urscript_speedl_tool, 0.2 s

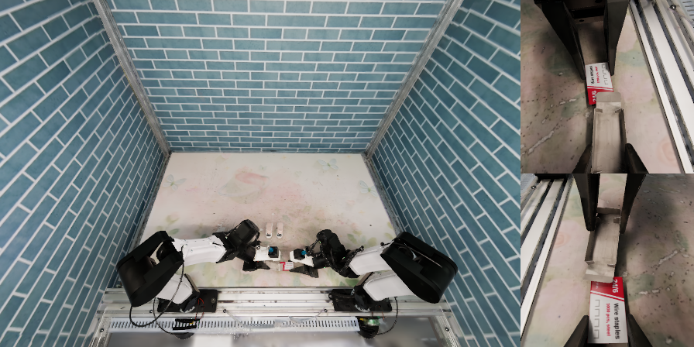R 136 870 252, -84 55 -2, -1 2 100, 31. L 38 846 252, 69 71 -12, -15 -2 -99, 28. Camera 884, 1 77 63, 100 -1 0

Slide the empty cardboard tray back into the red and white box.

speedl(in_tool([0.000, 0.000, 0.000, 0.00, 0.00, 0.00]), a=5) # right
rq_move(174) # right
speedl(in_tool([-0.013, -0.001, 0.016, 0.00, 0.00, 0.00]), a=5) # left
rq_move(179) # left
